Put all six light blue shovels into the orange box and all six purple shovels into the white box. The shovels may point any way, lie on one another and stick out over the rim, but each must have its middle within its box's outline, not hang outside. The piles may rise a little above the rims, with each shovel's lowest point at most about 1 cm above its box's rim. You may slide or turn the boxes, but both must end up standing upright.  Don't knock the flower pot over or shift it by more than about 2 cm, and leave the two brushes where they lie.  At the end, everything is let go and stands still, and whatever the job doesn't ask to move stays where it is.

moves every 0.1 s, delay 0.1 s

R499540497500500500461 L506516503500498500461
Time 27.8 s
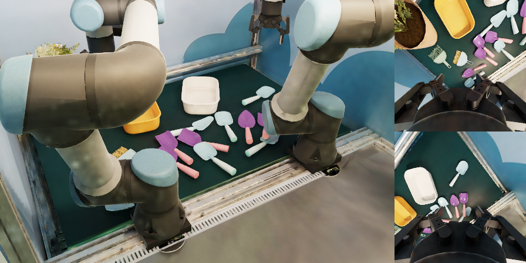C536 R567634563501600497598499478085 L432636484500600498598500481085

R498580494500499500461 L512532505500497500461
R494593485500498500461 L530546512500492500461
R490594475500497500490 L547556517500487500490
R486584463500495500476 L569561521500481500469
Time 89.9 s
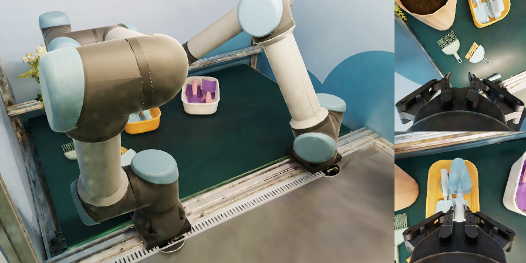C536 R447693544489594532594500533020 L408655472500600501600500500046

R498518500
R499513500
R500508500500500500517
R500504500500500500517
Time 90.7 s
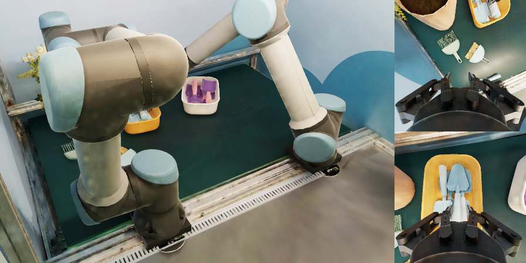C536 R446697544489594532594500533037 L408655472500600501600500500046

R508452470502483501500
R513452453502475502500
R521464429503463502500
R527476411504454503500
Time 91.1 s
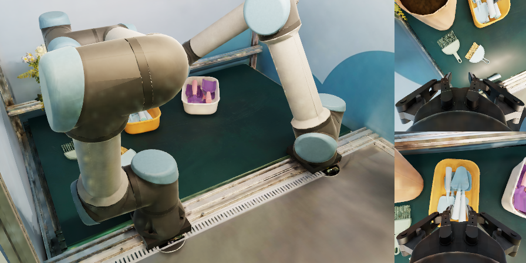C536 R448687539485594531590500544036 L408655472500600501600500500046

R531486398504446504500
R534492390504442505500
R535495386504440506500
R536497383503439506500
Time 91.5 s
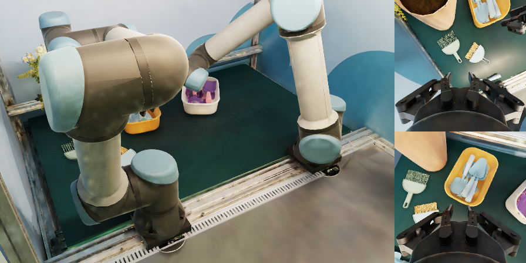C536 R455683516471593524564500577036 L408655472500600501600500500046

R537503382503438507500
R537508382502438507500
R538520382501438507500
R538530382500438507500
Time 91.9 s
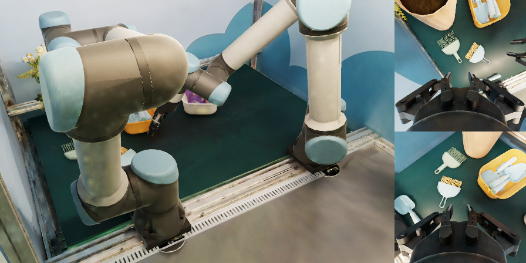C536 R463684488458590508519500598036 L408655472500600501600500500046

R536538391499443507500
R533542400499448506500
R527537421499459505500
R521531440499469504500
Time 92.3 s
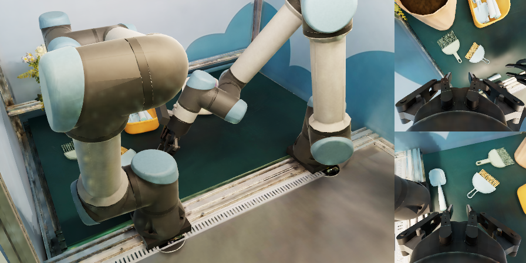C536 R472692462455588486471501596036 L408655472500600501600500500046

R514521461499480502500
R509513476499488501500
R505507487499494501500
R503504493500497500500
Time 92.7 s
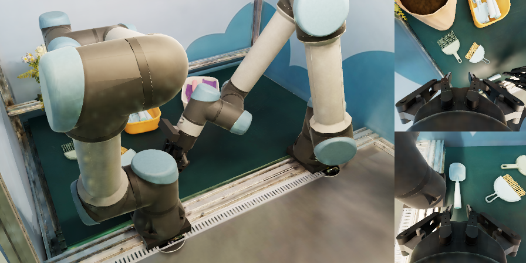C536 R476697451457587476452500588036 L408655472500600501600500500046

R502502496
R501502497
R501501498
hold
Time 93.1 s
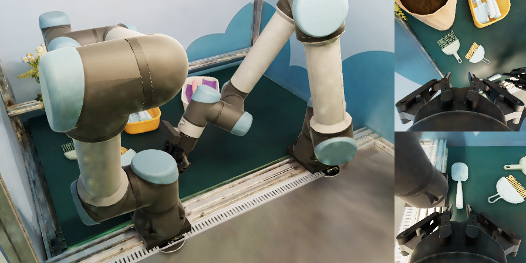C536 R476698450457587475451500587036 L408655472500600501600500500046

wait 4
R497507500
R495513500500501500500
R491522497
R486528495
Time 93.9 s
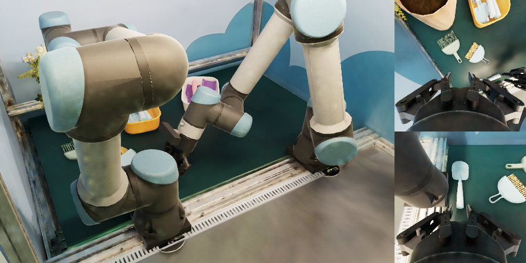C536 R476700450457587475451500587036 L408655472500600501600500500046

R486527494
R486524494
R489517495
R491512497
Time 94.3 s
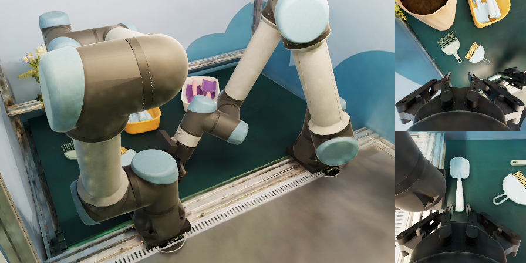C536 R474706449457587476451500587036 L408655472500600501600500500046

R495505498500501501464
R497500500500501501464
R498498500500500501464
R499497500
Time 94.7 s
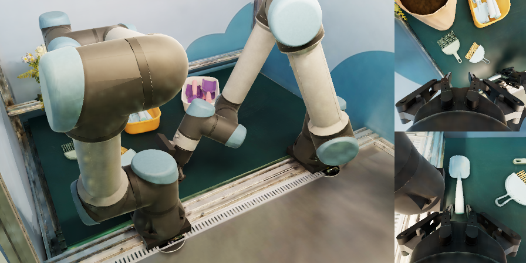C536 R472708448457587476451500587029 L408655472500600501600500500046

R499498500500500501477
R499498500500500501477
R499498500500500501477
R499498500
hold
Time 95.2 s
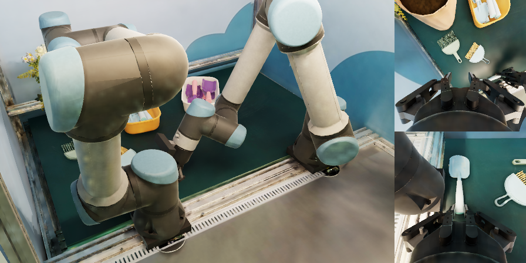C536 R472708448457587476451500587023 L408655472500600501600500500046

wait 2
R502493501
R504487503
R507468512499504500490
R509452521499508500490
R505438541499519500490
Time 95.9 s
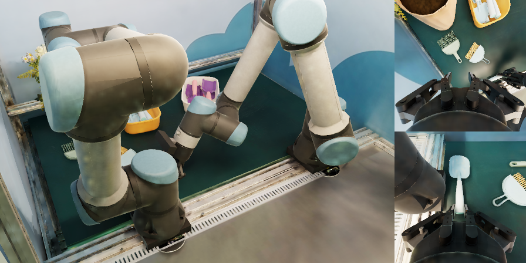C536 R472706448456587476451500587023 L408655472500600501600500500046

R500428559500529499490
R487435579500543499490
R475444595500554499490
R462461604500563500490
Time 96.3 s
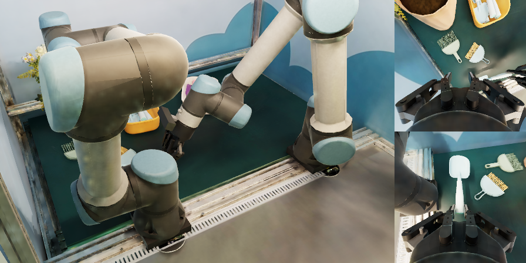C536 R472689461452587486472500596023 L408655472500600501600500500046

R452475610500568500490
R446485612500571501490
R443492613500572501490
R442496612500572501490
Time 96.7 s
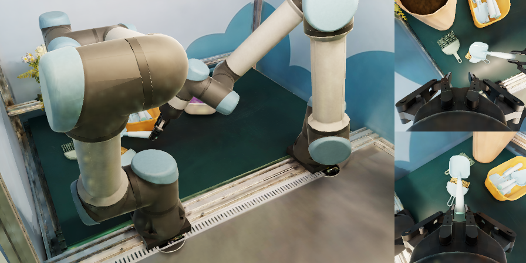C536 R462682486452587512526500597023 L408655472500600501600500500046

R442499611500572500490
R447502602500566500490
R452505593501560500490
R463512574501547500490
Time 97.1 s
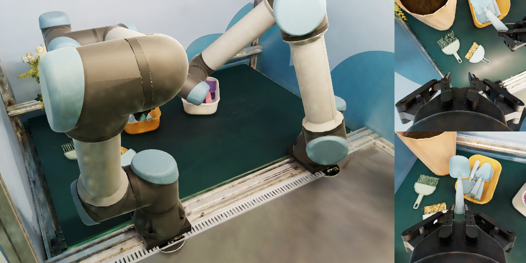C536 R448681512467587537575501566023 L408655472500600501600500500046

R472518557501536500490
R482526537501523500490
R490533523500514499490
R495535513500508499490
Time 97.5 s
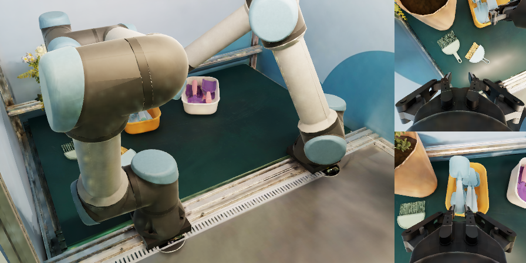C536 R441685526480587546592501538023 L408655472500600501600500500046

R497536507500504499490
R498530504
R499525503
R500518502
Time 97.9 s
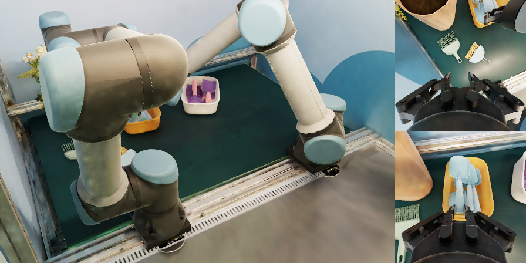C536 R440691528483587547594500534023 L408655472500600501600500500046

R500514502
R501509502500500500515
R501506502500500500515
R501498502500500500515
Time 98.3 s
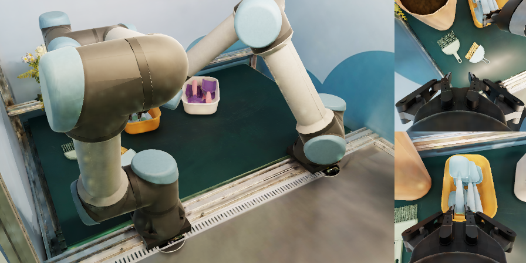C536 R439695529483586547594501534023 L408655472500600501600500500046

R501491501500500499515
R503472500497500498510
R505454500495500498500
R510435498489500496540
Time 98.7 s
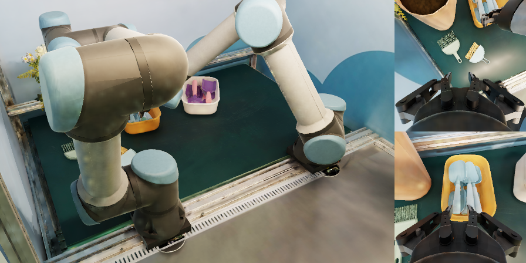C536 R440693529483587547594500534038 L408655472500600501600500500046

R515422496483500494540
R522426494475500491540
R528433492468500489540
R530451491467500489533
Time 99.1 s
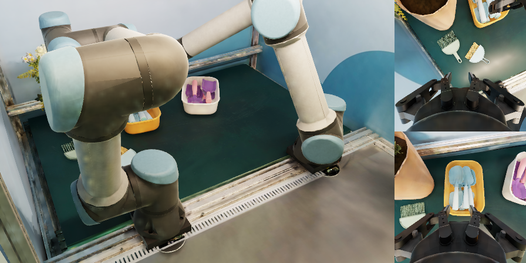C536 R443678528488593535594500534059 L408655472500600501600500500046

R530466491467501489518
R525478493473501491507
R519486494479501493507
R512490497486500496500
